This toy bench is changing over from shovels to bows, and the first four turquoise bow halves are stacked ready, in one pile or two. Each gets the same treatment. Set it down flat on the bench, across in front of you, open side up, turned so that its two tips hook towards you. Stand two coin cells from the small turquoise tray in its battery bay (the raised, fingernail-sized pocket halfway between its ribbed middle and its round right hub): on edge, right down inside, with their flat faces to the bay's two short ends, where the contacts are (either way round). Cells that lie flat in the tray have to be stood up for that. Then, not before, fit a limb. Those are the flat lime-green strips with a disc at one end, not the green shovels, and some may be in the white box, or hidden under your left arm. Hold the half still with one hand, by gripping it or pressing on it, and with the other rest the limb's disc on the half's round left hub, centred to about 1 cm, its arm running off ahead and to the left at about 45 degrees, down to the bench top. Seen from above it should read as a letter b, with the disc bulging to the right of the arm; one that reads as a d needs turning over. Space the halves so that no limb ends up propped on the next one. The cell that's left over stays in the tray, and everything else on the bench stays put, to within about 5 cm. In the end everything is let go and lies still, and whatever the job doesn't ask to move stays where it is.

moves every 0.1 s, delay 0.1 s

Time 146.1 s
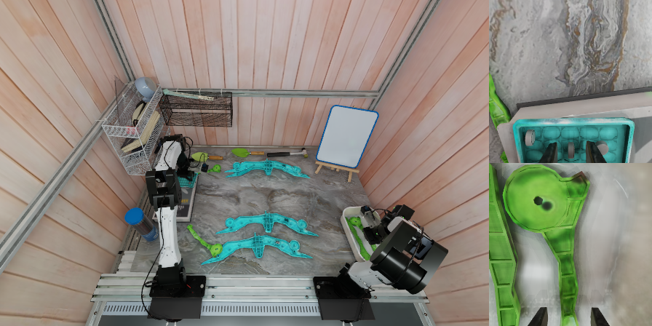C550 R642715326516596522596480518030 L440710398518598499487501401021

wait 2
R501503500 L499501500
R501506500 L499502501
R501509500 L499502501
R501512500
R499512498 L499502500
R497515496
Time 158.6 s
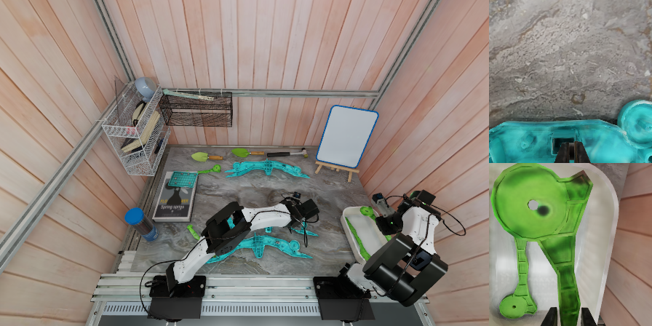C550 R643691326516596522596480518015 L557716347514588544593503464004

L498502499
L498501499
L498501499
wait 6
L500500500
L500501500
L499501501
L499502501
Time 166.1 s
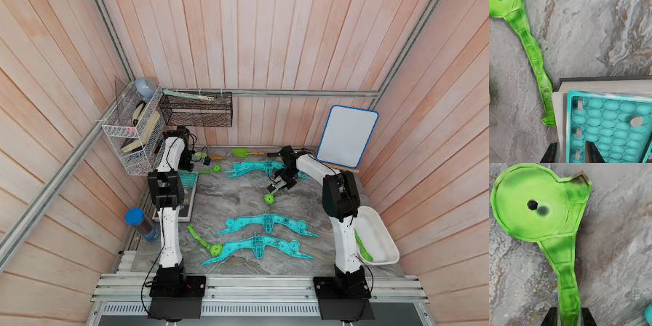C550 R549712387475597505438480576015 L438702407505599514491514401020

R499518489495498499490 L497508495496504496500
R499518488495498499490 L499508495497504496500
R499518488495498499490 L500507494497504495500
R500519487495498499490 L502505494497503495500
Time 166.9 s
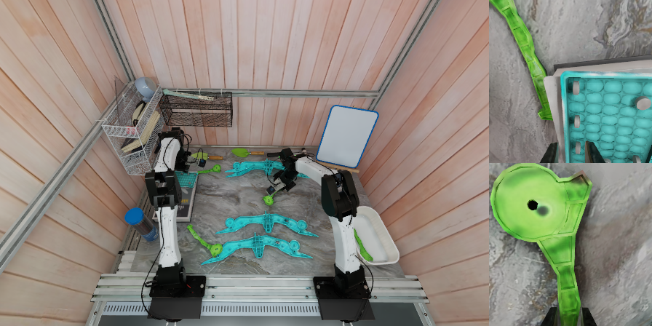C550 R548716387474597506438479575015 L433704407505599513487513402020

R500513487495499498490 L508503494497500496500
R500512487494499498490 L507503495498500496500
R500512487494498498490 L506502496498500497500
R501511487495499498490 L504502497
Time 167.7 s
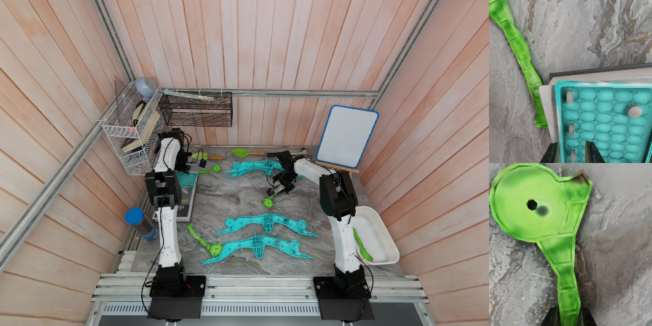C550 R548719385474597502437482576015 L435705406509599510487511402020

R503501497
R502501498
R502501498
R502501498
R502501498
R502500499
R502500499
R502500499
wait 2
R501500499500500499516 L499506500
R501500499500500499516 L499511501
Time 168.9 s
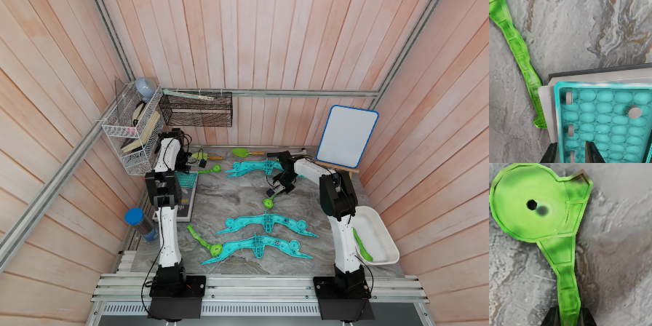C550 R548720384475597501436483575016 L435705406509599510487511401020

R501500499500500499513 L499513502
L499508504
R501493500 L499505506
R501485500 L499505505
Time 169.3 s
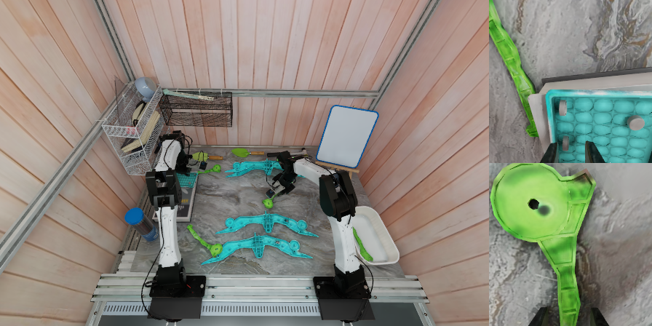C550 R548719384476597501435483574030 L435709405509599508487509401020

R501470500 L499503505
R498455505 L500504504
R494446512504501504500 L500503503
R503447512506509505510 L499502503
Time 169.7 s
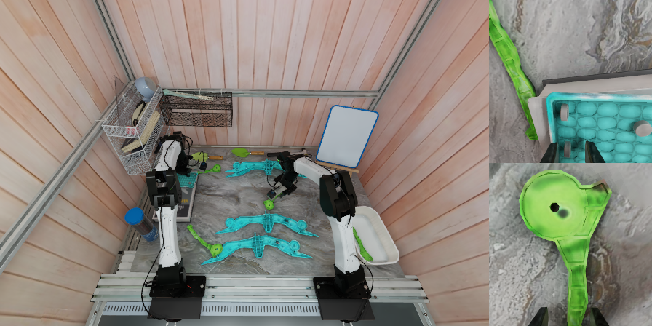C550 R550716381480598494435491575030 L435710405509599509487510401020

R514453506505517504510 L499500503
R523458502503524504506 L499499503
R528460504503528504500 L500499503
R528464505504530503500 L499499503
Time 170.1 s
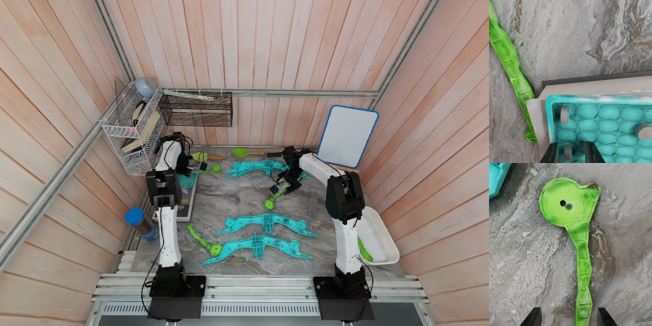C550 R556706378481598496447493585040 L435711406509599509487510401020

R527466503504531503500 L499499502
R524467501504530503500 L499499502
R524467501505531504500 L500499502
R524468501505531504500
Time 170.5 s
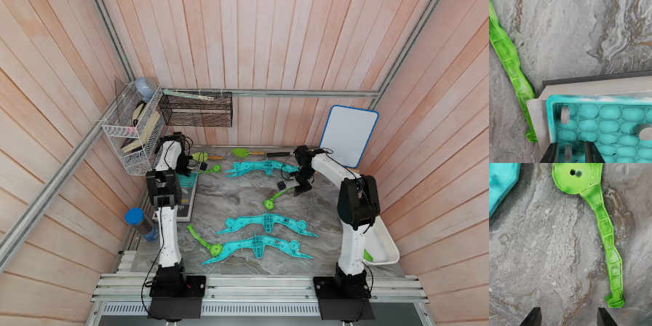C550 R566701373482598498472497596040 L435711406509599509487510401020

R524470500505531504500
R523471500506531504500
R523473498505530503500
R522474497506530503500
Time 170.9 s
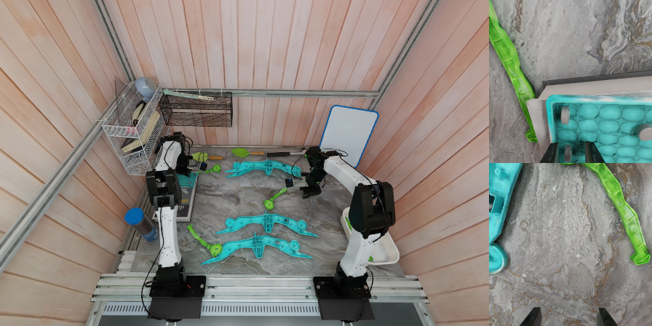C550 R576696367484599500500500600040 L435711406509599509487510401020

R522474497506531503500
R521476496506531504500
R521477496507531504500
R520479495507531504500
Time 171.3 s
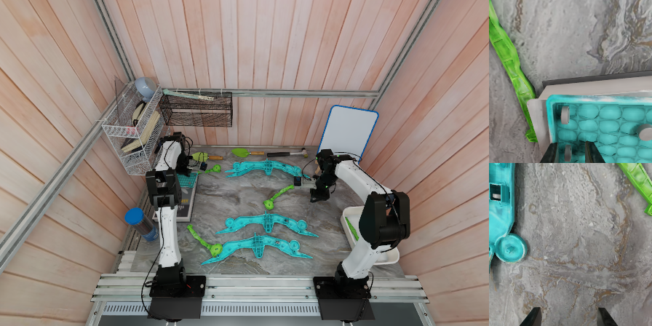C550 R583693360486599502528502596040 L435711406509599509487510401020

R520480494507531503500
R519481495507531503500
R518483495507530503500
R511485501508522503500
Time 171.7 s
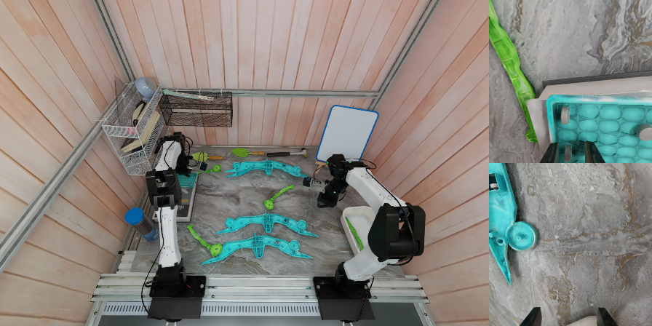C550 R590691352488599504554503584040 L435711406509599509487510401020

R510486502508521503500
R509486504509520503500
R510486503509520503500
R507485508510515503500
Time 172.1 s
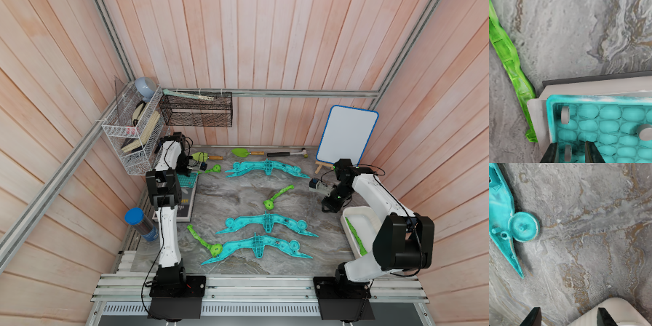C550 R594691347489599505568504573040 L435711406509599509487510401020

R505486510510513503500
R504487511509512503500
R505488510509512502500
R505487510510512502500
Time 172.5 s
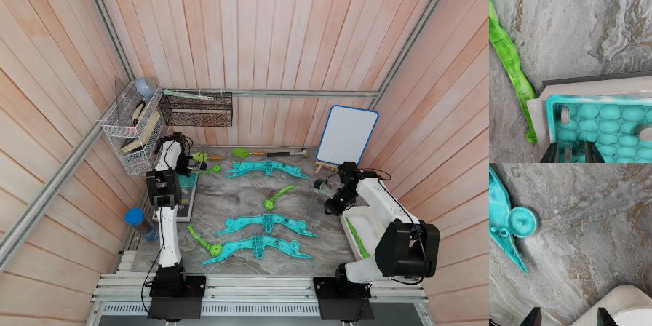C550 R595691344490599505575504566040 L435711406509599509487510401020

R505487510510511502500
R505487510510511502500
R504487512510509502500
R502487514510507502500
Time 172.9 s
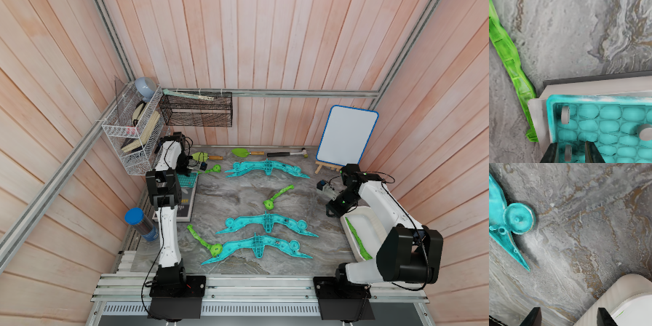C550 R597691342491599506580504560040 L435711406509599509487511401020

R501487516510505502500
R500487517510504502500
R500487517510504502500
R500487517510503502500
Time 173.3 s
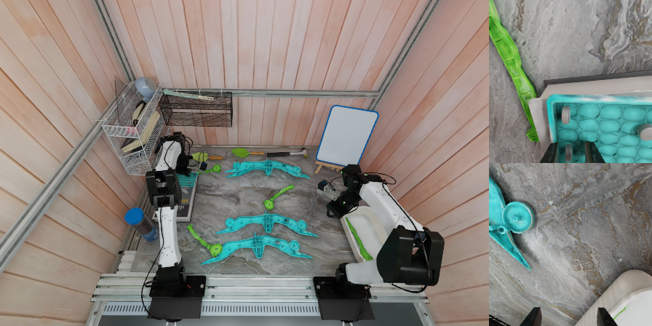C550 R597691342491599506581504558040 L435711406509599510487511401020

R499488517509503502500
R499490515508502502500
R498492512506501502500
R498494509504500502500
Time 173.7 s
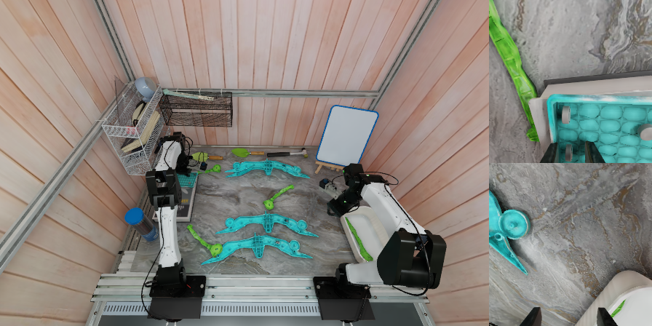C550 R598689344491599511583501556040 L435711406509599510487511401020

R498496505
R499498502
hold
hold
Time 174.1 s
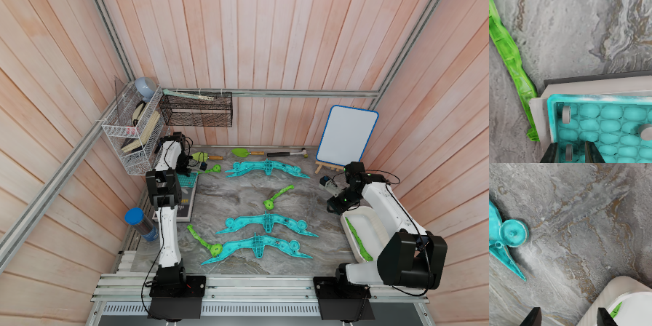C550 R597688346489598515583500556040 L435711406509599510487511401020

hold
hold
hold
hold
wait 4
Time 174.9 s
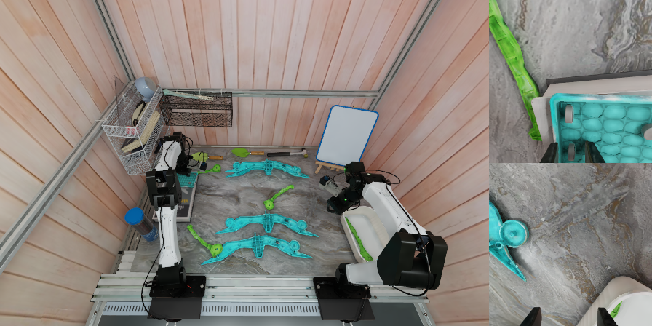C550 R597687346489598515583500556040 L435711407509599510487512402020

L500499498
L500498498
L500498499
L501498499
L501498499
L500498499
L500498499
L500498499
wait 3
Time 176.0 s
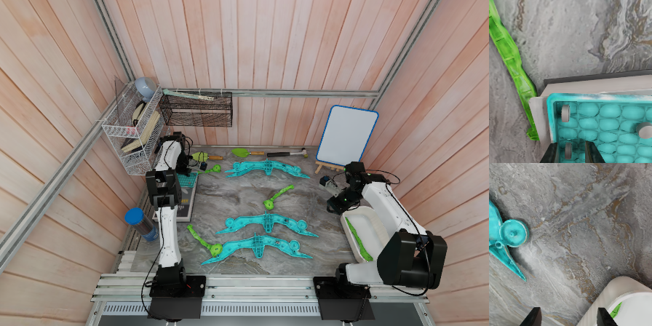C550 R597688346489598515583501556040 L435710406509599510487511401020

hold
hold
hold
L500501501500500500485
L500501501500500500485
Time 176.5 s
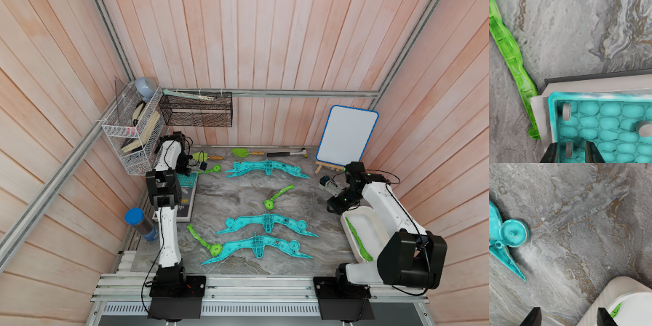C550 R597688346489598515583501556040 L435710406509599510487511401016

L500501500500500500493
L500503499
L500503499
L500503499
L501503499
L501503499
L500503499
L500503499
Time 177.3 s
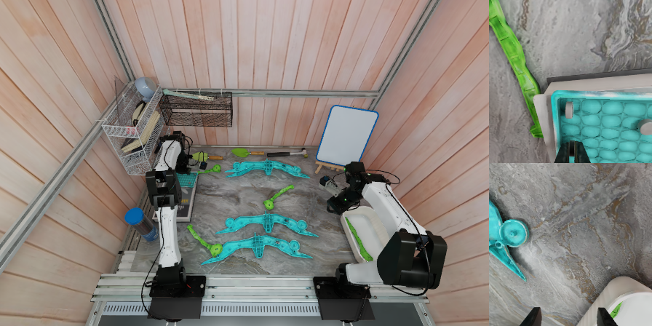C550 R597688346489598515583501556040 L435710406509599510487511402004

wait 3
L500496500
L500491500
L502474500502500500500
L504458501504500500500
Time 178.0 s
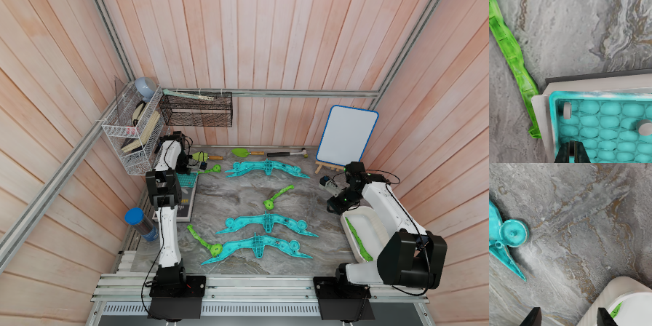C550 R597688346489598515583501556040 L435709406509599510487511401004

L503464500503500500500
L503475497
L503488494
L503492495
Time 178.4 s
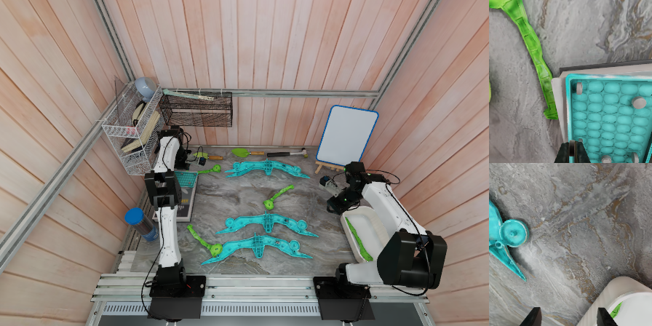C550 R597688346489598515583501556040 L435701407508599513487514402004

L503492497
L503492499
L502491500
L502492501
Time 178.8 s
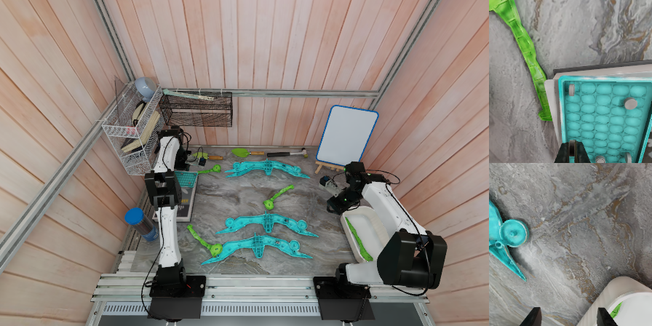C550 R597688346489598515583501556040 L435701406508599512487513402004

L501494501
L501497500
L500497501
L500497501
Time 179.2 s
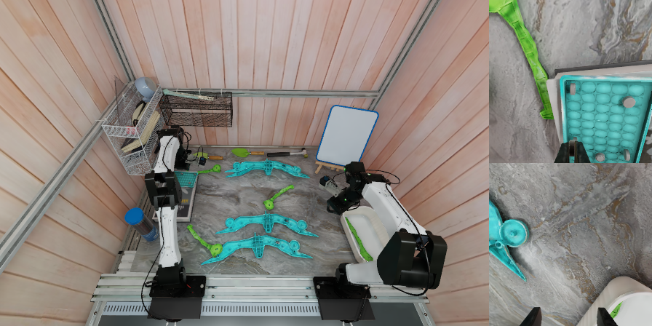C550 R597688346489598515583501556040 L435700406508599512487513402004

L500497501
L500498501
L500498501
L500498501
hold
L500498501
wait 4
L515499498501496500500
L530498495502492500500
L542498494502489500500
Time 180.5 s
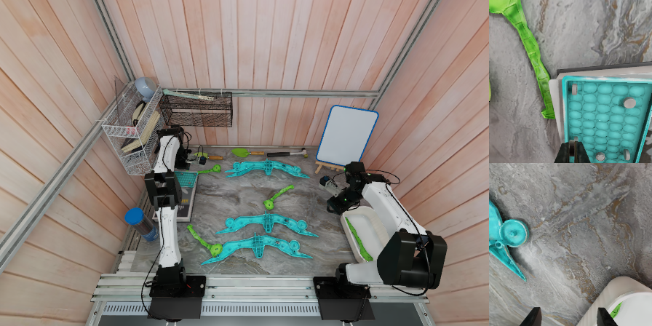C550 R597688346489598515583501556040 L438699405509599512490513401004

L532498500504491500500
L528501503504489501500
L527505501503486501500
L531506498502484501500
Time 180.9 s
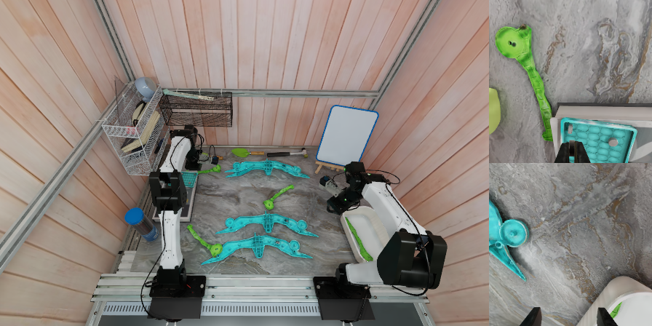C550 R597688346489598515583501556040 L451697403510598516497516401004

L524504500502488502500
L527502500503488502500
L528502500503486502500
L532504497502484502500
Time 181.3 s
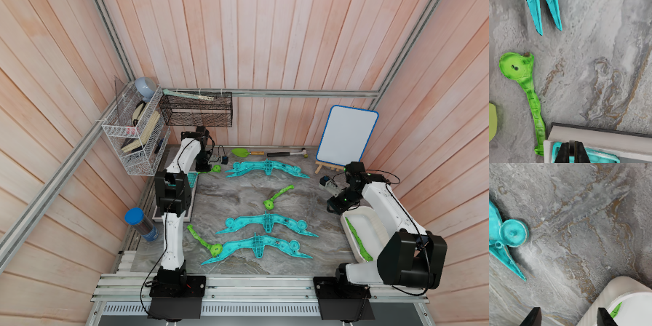C550 R597688346489598515583501556040 L463697401509598517507517402004

L522503499502487502500
L525504498502487502500
L526504497503485502500
L531504496503483502500
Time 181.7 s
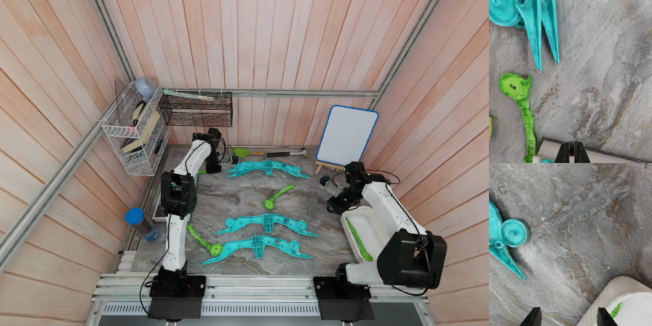C550 R597688346489598515583501556040 L474696399507598519517518403004

L536503495504483501500
L539503494504483501500
L536504493504482500500
L533504492504481500500
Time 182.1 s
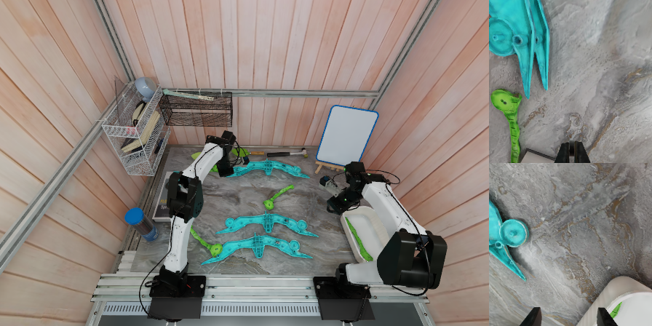C550 R597688346489598515583501556040 L489696394505597522529519406004

L533505490504481499500
L532504490504481499500
L532505489505482499500
L532505488505481498500
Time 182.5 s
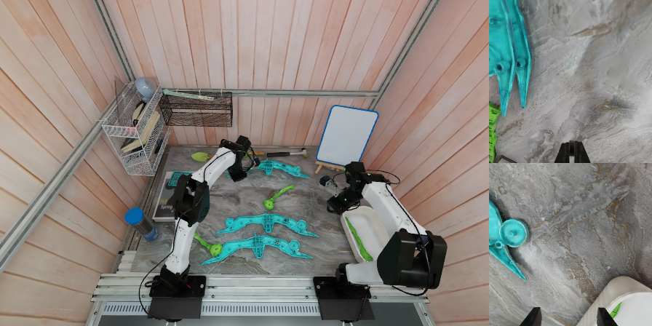C550 R597688346489598515583501556040 L502697388505597524542519412004

L531506488505482498500
L531506487506482497500
L531506486506482497500
L530506485506482497500
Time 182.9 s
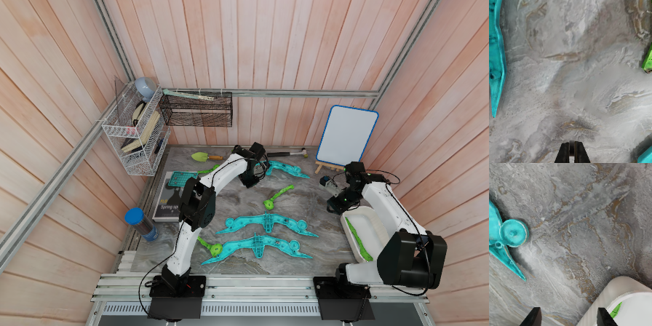C550 R597688346489598515583501556040 L513698380505597526554519418004

L530506485507482496500
L529507483507481495500
L528507482507481495500
L529506482508481494500
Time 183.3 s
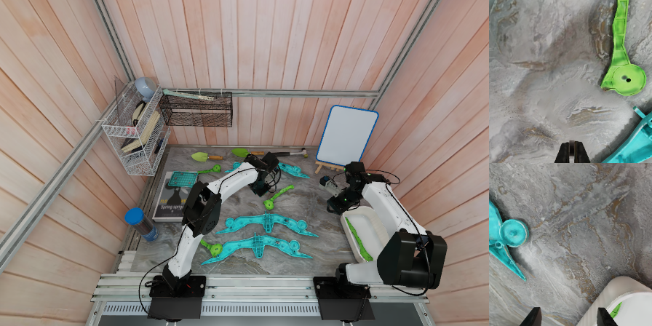C550 R597688346489598515583501556040 L524699371506596528566517427004

L529507482509482493500
L529508481509482493500
L519505492508485495500
L519504493508485495500
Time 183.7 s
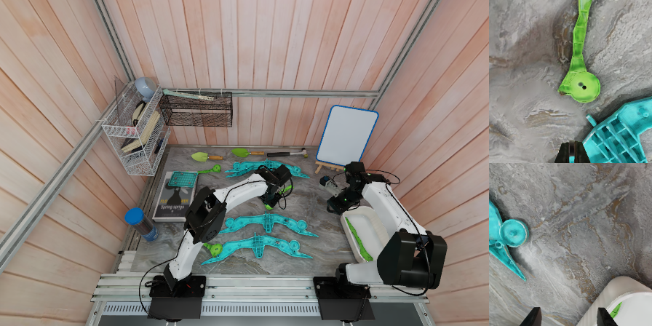C550 R597688346489598515583501556040 L535701361509594532575515436004

L521505491508484495500
L524508485508483495500
L518508490507487496500
L519511488507487496500
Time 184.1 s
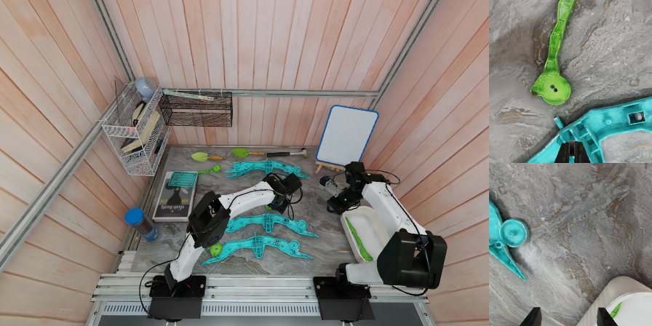C550 R597688346489598515583501556040 L543701354512592536582511444004

L518513489507486497500
L519514489507485497500
L518515490507487498500
L514522495506489499500
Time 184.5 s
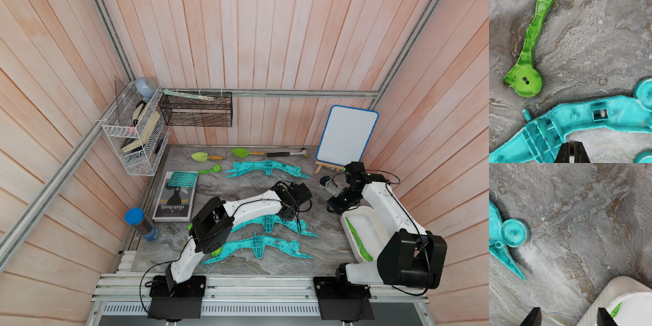C550 R597688346489598515583501556040 L548700348514591539587508452004

L509527503506490500500
L505530507505492501500
L502531507505493503500
L500531506504494504500
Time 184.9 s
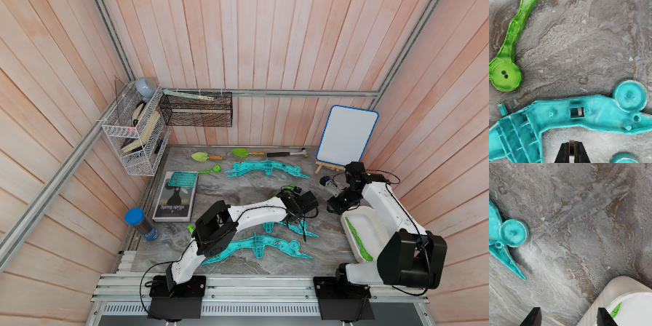C550 R597688346489598515583501556040 L553702345516590542591504458004

L499531505504495504500
L500531504504496505500
L499530504504496505500
L499530504504496505500
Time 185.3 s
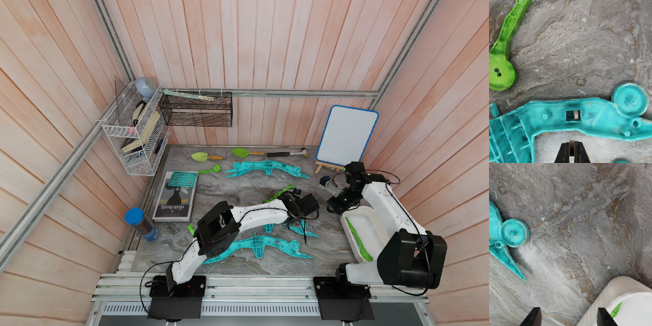C550 R597688346489598515583501556040 L554705344515589542592503461004

L498526505504497505500
L496524506504497505500
L495523507504497505500
L494523507504498506500
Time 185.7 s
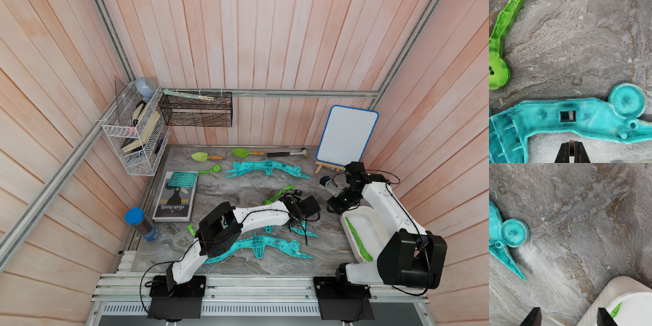C550 R597688346489598515583501556040 L555706343516589542592502462004

L494523507504498506500
L494523507504498506500
L494521505503498505500
L496513504502499503500
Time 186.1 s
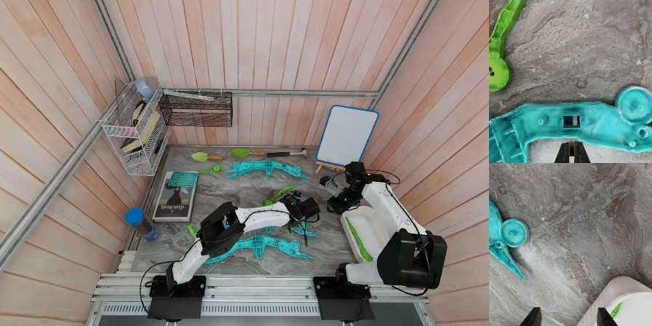C550 R597688346489598515583501556040 L554711344511589544593507463004

L499503503
L502497502
L501497501
L500498500
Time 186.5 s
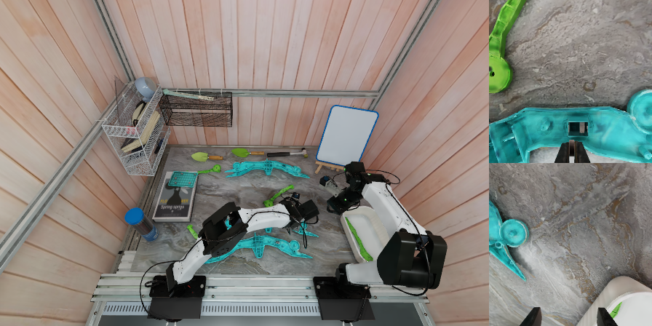C550 R597688346489598515583501556040 L553712345510588546593508464004

L500498500
hold
L500498499
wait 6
L501502501
L501504503
L501507504
L502509505
L503510504
L502512503
L501514503
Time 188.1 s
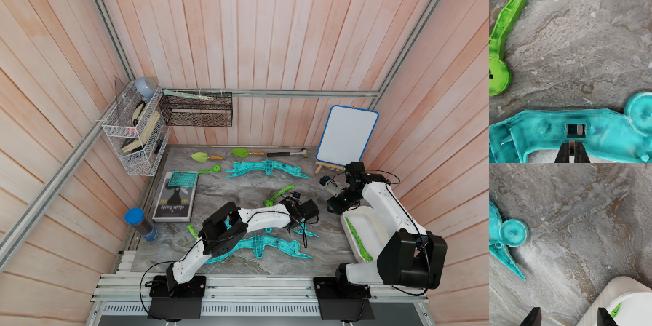C550 R597688346489598515583501556040 L554712346512588547593507463004

L501515502
L500515502
L499514502
L498513502
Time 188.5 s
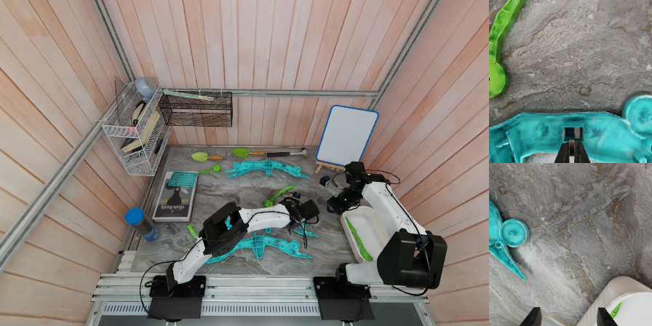C550 R597688346489598515583501556040 L555712346512588547593507463004

L499512501
L498512501
L498511501
L498508501
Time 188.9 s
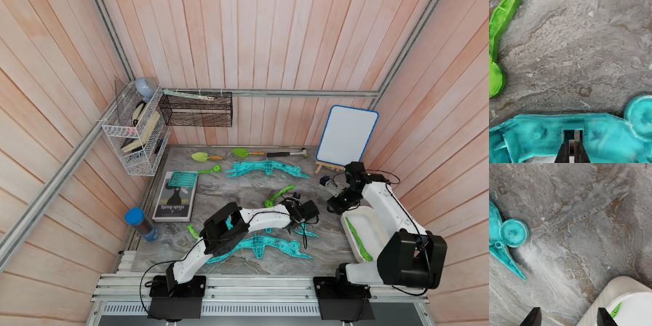C550 R597688346489598515583501556040 L555715346511588546593507463004

L500503501
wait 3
L500501500
L499502501
L499502501
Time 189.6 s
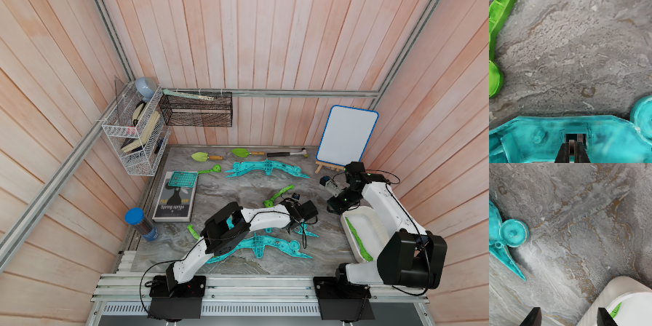C550 R597688346489598515583501556040 L555716346511588546593507463004

L499502501
hold
hold
L499500500500500501517
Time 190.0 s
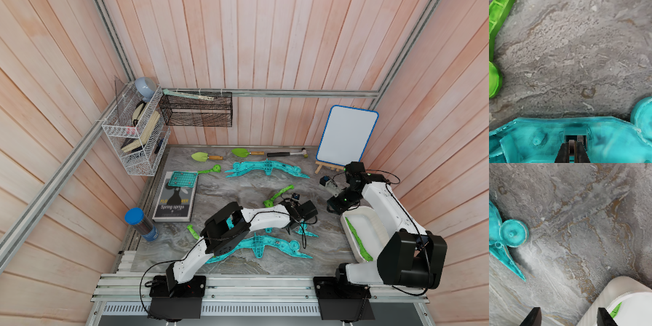C550 R597688346489598515583501556040 L554716346511588546593507463004

L499500500500500501517
L499500500500500501511
hold
hold
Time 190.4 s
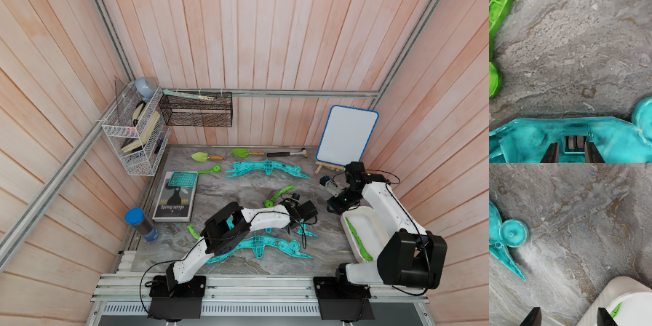C550 R597688346489598515583501556040 L554716346511588546592508463020

hold
hold
hold
L501484501
